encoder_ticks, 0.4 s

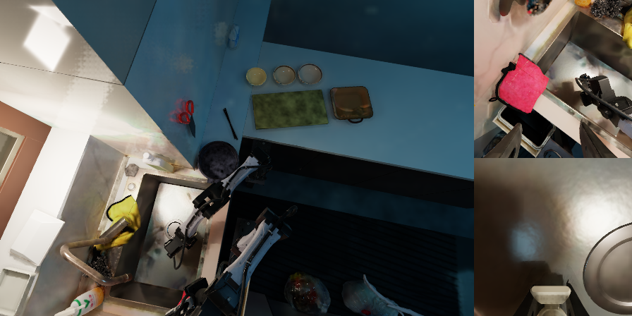R joints 57 165 120 -32 0 -4, 294 261 -186, 11 20 -97, 87 -49 0, 27. L joints 61 58 73 -73 15 21, 147 380 259, 47 33 -82, 59 -81 1, 57. Camera 55 106 1088, 6 -26 -96, -98 -21 0
2696,3928,3412,1685,2043,2006,27,2738,2713,2883,1216,2213,2282,57

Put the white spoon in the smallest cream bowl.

2696,3889,3391,1676,2043,2012,0,2738,2713,2883,1216,2213,2282,58
